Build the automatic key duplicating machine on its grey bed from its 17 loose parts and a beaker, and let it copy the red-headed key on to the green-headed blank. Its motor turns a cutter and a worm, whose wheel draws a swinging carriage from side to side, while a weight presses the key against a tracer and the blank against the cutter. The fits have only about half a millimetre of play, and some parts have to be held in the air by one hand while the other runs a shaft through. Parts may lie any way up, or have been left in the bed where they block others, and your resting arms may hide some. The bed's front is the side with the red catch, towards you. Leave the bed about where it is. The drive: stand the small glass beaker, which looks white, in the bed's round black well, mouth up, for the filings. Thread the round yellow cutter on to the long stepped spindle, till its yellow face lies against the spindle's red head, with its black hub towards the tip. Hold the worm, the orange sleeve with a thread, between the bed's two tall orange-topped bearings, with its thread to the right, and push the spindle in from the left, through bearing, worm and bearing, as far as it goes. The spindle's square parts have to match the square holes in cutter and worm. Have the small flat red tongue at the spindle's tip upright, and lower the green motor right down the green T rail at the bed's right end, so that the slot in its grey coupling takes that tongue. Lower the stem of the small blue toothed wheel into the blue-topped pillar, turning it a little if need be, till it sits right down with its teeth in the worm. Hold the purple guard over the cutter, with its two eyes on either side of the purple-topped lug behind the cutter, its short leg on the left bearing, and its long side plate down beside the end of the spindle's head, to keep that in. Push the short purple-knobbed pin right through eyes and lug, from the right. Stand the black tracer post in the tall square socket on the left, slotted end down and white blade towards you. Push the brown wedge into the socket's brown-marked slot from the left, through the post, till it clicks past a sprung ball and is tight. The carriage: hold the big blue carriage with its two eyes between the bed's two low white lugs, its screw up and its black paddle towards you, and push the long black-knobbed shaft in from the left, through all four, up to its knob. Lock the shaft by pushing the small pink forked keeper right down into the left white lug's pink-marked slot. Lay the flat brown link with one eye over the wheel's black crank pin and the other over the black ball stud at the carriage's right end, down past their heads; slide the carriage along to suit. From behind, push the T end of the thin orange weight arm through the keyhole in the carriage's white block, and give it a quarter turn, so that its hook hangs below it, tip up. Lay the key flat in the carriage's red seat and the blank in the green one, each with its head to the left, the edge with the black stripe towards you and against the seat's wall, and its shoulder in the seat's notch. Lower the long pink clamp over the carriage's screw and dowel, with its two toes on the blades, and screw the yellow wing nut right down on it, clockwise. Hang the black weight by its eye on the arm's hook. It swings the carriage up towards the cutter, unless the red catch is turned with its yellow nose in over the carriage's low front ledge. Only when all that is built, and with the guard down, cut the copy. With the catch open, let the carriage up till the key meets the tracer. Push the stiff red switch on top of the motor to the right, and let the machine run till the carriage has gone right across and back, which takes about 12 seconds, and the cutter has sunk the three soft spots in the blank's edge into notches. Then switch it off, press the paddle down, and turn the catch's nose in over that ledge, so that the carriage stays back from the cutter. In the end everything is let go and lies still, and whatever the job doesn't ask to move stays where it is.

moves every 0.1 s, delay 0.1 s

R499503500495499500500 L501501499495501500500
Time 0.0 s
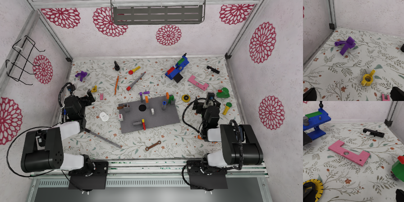C564 R575702353513530594599495488093 L397695359475533591596495528093

R498505500490498500500 L503502498491502500500
R498505501486497500500 L504500498487503499500
R497502504485497499500 L504493500487504500500
R495488508483494499492 L507478501485508501492
R494476510480491499492 L511468500483512501492
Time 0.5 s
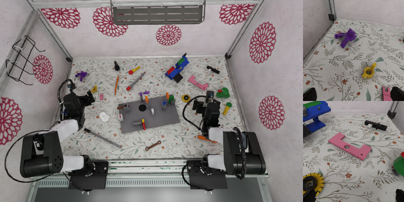C564 R574703353512542590599494490091 L397696359476545586596497528091

R494464505478489500492 L516463494480515500492
R494464496476488501500 L518468485478517499500
R491478479471487502495 L520481471474518497494
R489487468468486503500 L522491462471518496500
R487488459468486505495 L525491454472518495495
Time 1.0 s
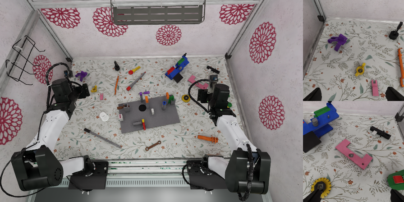C564 R574685358503558581600492502079 L401680359489560579599502513080

R486483454470486506500 L526487451473518494500
R488487461478489506500 L521491459480514494500
R487485459480490507500 L520489458482514493500
R486483456480490508500 L522488455482514492500
R487480463484491507500 L520486461486512493500
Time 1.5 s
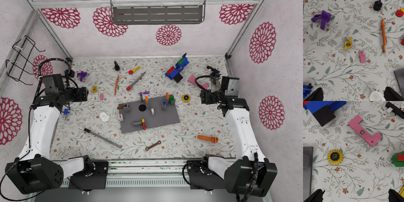C564 R571679347491579561599500514076 L407675347503579561600498497077

R486476462485491508494 L521481460487512492493
R485479459484491508494 L522482457487512492493
R486481462485492508500 L520483461488511492500
R486482465487493508500 L519484463489510492495
R487487467487494508500 L518486466490509492495
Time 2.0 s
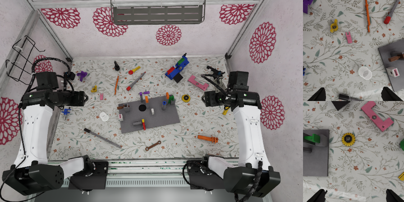C564 R568669336482586548597509521070 L412669335515587548599491487069

R488488470488494508500 L517487468491508492500
R489489474490495508500 L516488472493507493500
R490491478491495507500 L514490476494506493500
R491493482493496506500 L512491481496505494500
R492488485494496506490 L512486481497505494494
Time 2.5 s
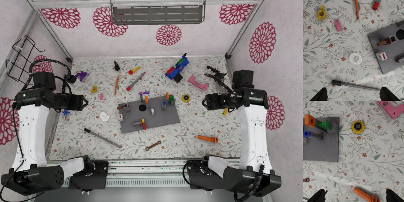C564 R566665329476589539596516523070 L416666328522590538597484482066

R492483486496497506490 L512481481498505494494
R493484489497497506495 L511483483499504494500
R493490490497497505500 L509488486499503495500
R494496491497497504500 L508494489499503495500
R494497493497497504500 L507494491499503496500
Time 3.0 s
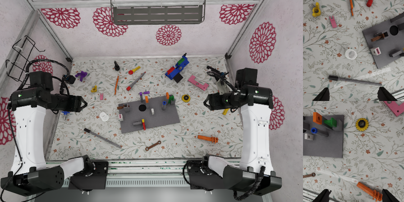C564 R566662326473589536595519524060 L417663324525590536596482480061

R495497494498498504500 L507494493500502496500
R495496495498498504500 L507494493500502496500
R496497496499498503500 L505494495500502497500
R497497497 L504495496
R498499498 L502497498
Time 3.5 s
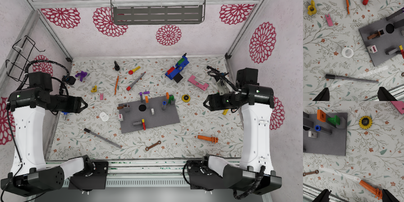C564 R565661325470589534594522525060 L418661323528589535595479478061

hold
hold
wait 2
R501498498500500498500
R502496496500500496500
R499497503499504491500
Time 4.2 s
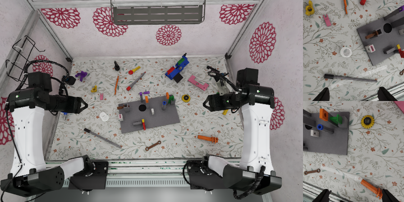C564 R564660324469589534594523526060 L419661322529589535595478478061

R497499511498509485500
R488503517498508485500
R485506522499509487500
R483507525500508488500
R480505526502507489500
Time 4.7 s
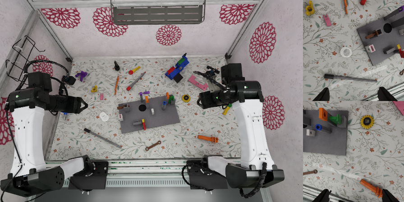C564 R557661328480593531596512526060 L419661322529589535595478478061

R476504526504507490500
R472504525506507491500
R469504525506507491500
R478502522507507493500
R476502521508507494500
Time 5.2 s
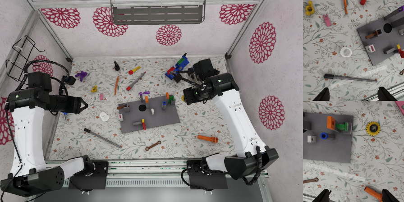C564 R543664334488595530596503528060 L419661322529589535595478478061

R473502519508507494500
R465502519509506494500
R472502517508506496500
R474502515509507497500
R471501514510507497500
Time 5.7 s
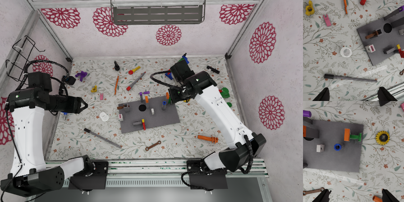C564 R529667337493594533596498528060 L419661322529589535595478478061

R463501515511506497500
R469501513510505498500
R471502512510506498500
R469501510511506499500
R462502510512506499500
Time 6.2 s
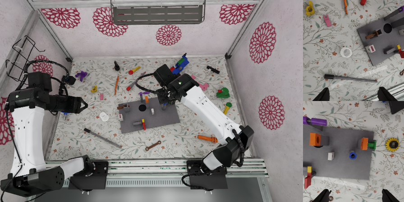C564 R516669338495592538596494528060 L419661322529589535595478477061

R469501508510505499500
R470501508510506500500
R468501506511506500500
R462501505513506501500
R468502504511505501500
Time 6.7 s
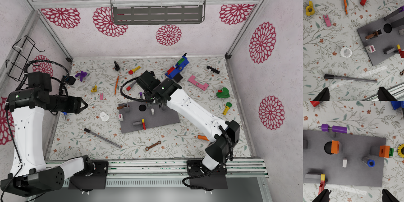C564 R502672337495590543595492528060 L419661322529589535595478477061

R469502503511505502500
R468501502512506502500
R462501501513506503500
R468501501511505502500
R469502500511505503500
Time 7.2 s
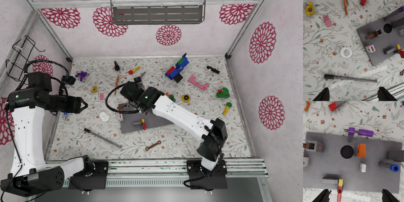C564 R487676333493587548595491530060 L419661322529589535595478477061

R468502499511505503500
R463503496512505504500
R469502497511504504500
R469503496511505504500
R469503496512505505500
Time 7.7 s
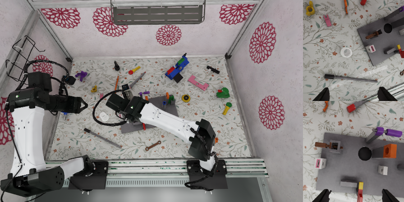C564 R474680328490585552595492531060 L419661322529589535595478478061

R463504494512505506500
R470504495511504505500
R469504493511504505500
R469504493511505506500
R463505491511504507500
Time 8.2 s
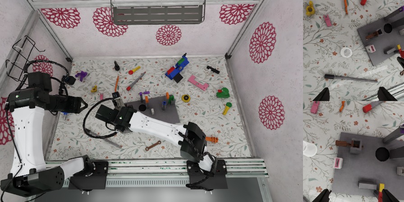C564 R463684322487582556595493531060 L419661322529589535595478478061

R473504494510504505500
R473506493510504506500
R471506494510505507500
R466507493511504508500
R463513491511503507500
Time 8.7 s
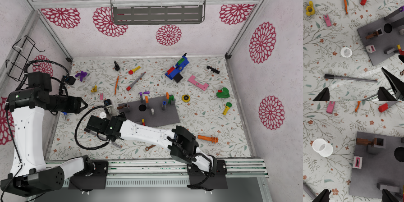C564 R451689317483578560595496532060 L419661322529589535595478478061

R463517490510503507500
R467515493510503507500
R468516500509503507500
R468518506509503507500
R469516509509503507500
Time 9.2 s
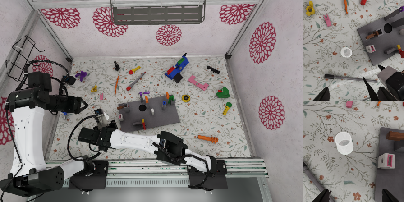C564 R438699311478576562594499535060 L419661322529589535595478478061

R477519516509503506500
R485517519508503504500
R488513522508503503500
R490511522507503503500
R493508522507504503500
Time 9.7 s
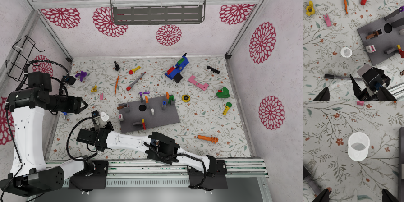C564 R431709314475574563593501536060 L419661322529589535595478478061

R496506521507504502500
R496503517506504502500
R496502515506503502500
R498502515506503501500
R499503515506503501500
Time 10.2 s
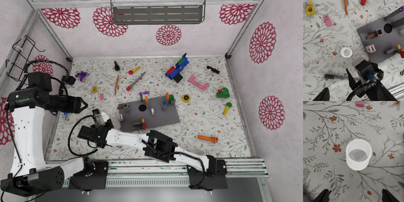C564 R429712318475573564594501535060 L419661322529589535595478478061

R499505515506504501500
R499505514505504501500
R498502511505504501500
R499499509505503501500
R500497508505503501500
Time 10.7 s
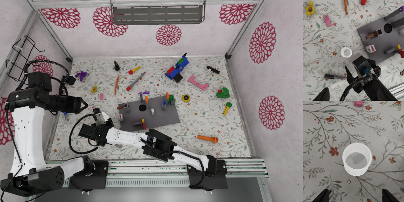C564 R429714320476573564594501534060 L419661322529589535595478478061

R501498507505503501500
R501498507505503501500
R501498507505503501500
R502499506504503500500
R502501504503502500500
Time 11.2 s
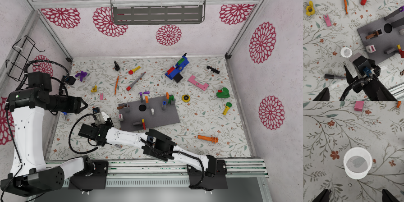C564 R429713321476571566594501533060 L419661322529589535595478478061

R502502502
R501503501
R502504500
R502505499
R502505499
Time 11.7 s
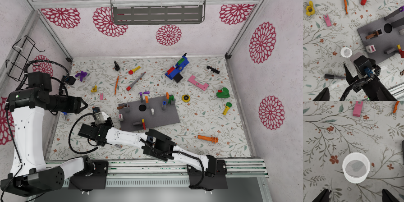C564 R429713322476569569595501532060 L419661322529589535595478478061

R502503499
R501502499
hold
hold
hold
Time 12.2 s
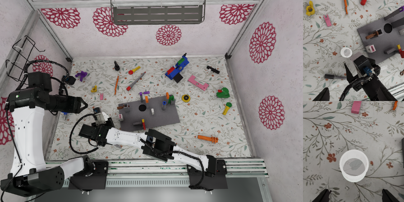C564 R429714322477569568595500532060 L419661322529589535595478478061

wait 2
R497506505499498500500
R494513510498497499500
R494513510498497499500
R493514511498497499500
R492508509498497501500
R489499506499497503500
R488498506499497503500
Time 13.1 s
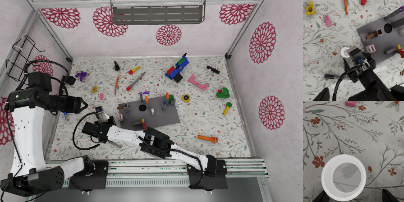C564 R430721327480571568595496532060 L419661322529589535595478478061

R488498505499497503500
R488500505499497503500
R491502505499497502500
R490501505499497502500
R490500506499498503500
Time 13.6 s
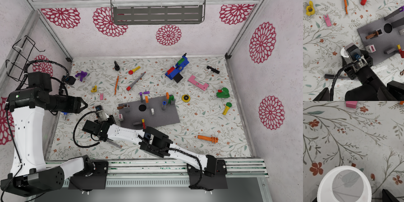C564 R429723329479571568595497532060 L419661322529589535595478478061

R490497504499498503500
R491496502499498503500
R492496500499497502500
R493496499498497502500
R492495499498497502500
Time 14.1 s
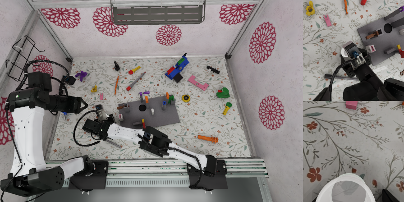C564 R428724331479570568595497532060 L419661322529589535595478478061

R493495499498497502500
R494496499
R497499499
R498498499
hold
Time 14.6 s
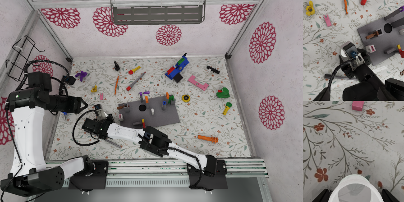C564 R426723331476571566594500534060 L419661322529589535595478478061

hold
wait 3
R501501500501501500495
R501500500501501500495
R501500500501501500493
R501500500501501500493
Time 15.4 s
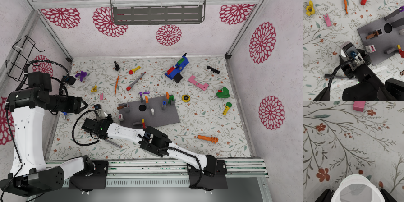C564 R426723331476571566594500535055 L419661322529589535595478478061

R501500500501501500493
R501500500501501500493
R501500500501501500493
R501500500501500500493
R501500500500500500493
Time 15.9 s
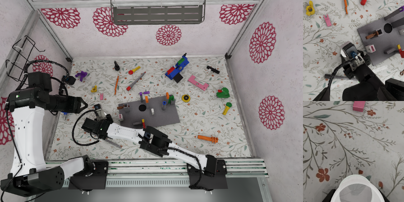C564 R426723331476571566594500535043 L419661322529589535595478478061

R501501500500500500493
R501500499500500500495
R501501499500500500506
hold
R501501497
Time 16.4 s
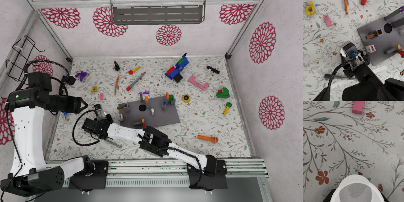C564 R426723331476570568594500534042 L419661322529589535595478478061

R501501497
R501501497
R501501497
R501501497
R501501497
R501501497
R501501497
R501501498
R501501498
hold
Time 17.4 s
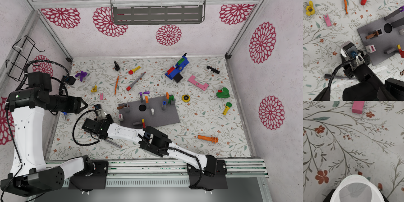C564 R426723331476570567594500534042 L419661322529589535595478478061

hold
hold
L504496514507499498500
L507492529515499496500
L512488540522499493500
L518482545527500490500
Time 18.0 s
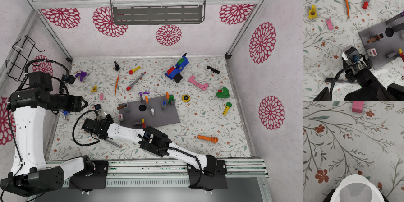C564 R426723331476570567594500534042 L418662326528587539595478479061

L525474544530503488500
L528469543532504487500
L530464539533506487500
L531462535533507486500
L533457530533509486500
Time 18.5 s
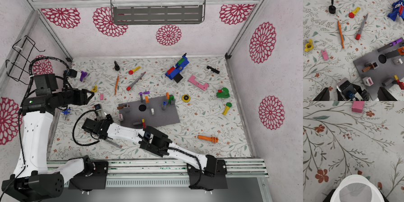C564 R426723331476570567594500534042 L425660339538570561593474473061

L534454526533510486500
L535452519534512486500
L536450513534513487500
L536449505533515487500
L537447500533516488500
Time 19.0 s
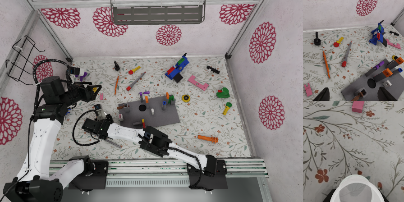C564 R426723331476570567594500534042 L435654346552543574585470457061

L537448492533517488500
L537449486533518489500
L537451478533519490500
L536451473533520490500
L535455465533520491500
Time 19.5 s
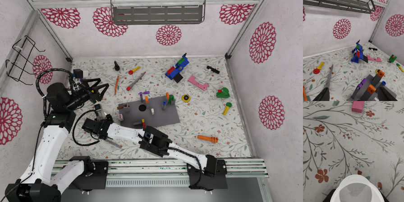C564 R426723331476570567594500534042 L447647344568514572572474436061

L534457460532520491500
L532462454532520492500
L531465451532520493500
L521469462526514495500
L519475465524512496500
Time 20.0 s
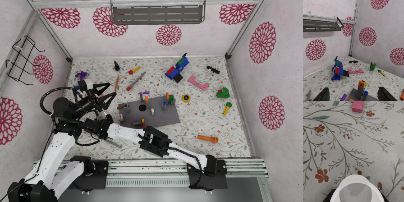C564 R426723331476570567594500534042 L458642332583490555554487417061

L518481466522509496500
L524495473517508497500
L527503483513506497500
L523502495510503497500
L517502503509500498500
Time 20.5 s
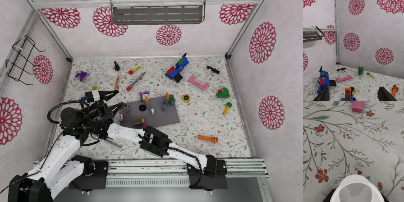C564 R426723331476570567594500534042 L468644323589481541541496409061

L512497505509497498500
L507491502510497497500
L503488499509497497500
L500488499508498498500
L500488498508498498500
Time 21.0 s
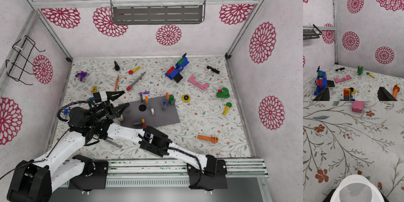C564 R426723331476570567594500534042 L472647325589480541541497409061

L500489497507499498500
L501489498507499498500
L501492498505499499500
L501495499504499499500
L500497500
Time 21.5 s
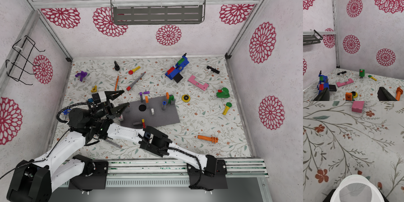C564 R426723331476570567594500534042 L472645324588477541542502409061

L500498500
hold
hold
hold
L491505508492498503500
L482508516486495506500
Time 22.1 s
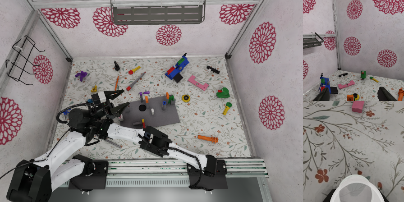C564 R426723331476570567594500534042 L472644324588476541543503410061

L476507527482490508500
L475503533483488508500
L483503526486491507500
L481511526483490508500
L477515529481488509500
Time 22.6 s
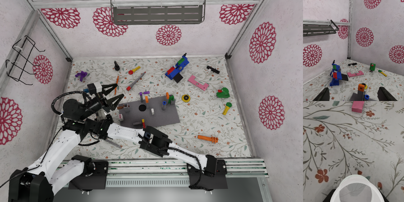C564 R426723331476570567594500534042 L465645334583490555554493416061

L471514531480485510500
L468515529479485511500
L467522523477485511500
L466525518476486511500
L466526511475487512500
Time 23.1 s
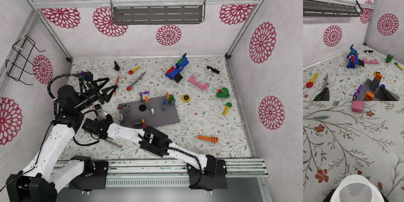C564 R426723331476570567594500534042 L454649345571512570571483431061

L465525506475488512500
L465524499475489512500
L465524493475489512500
L466524485474490512500
L467523480473491511500
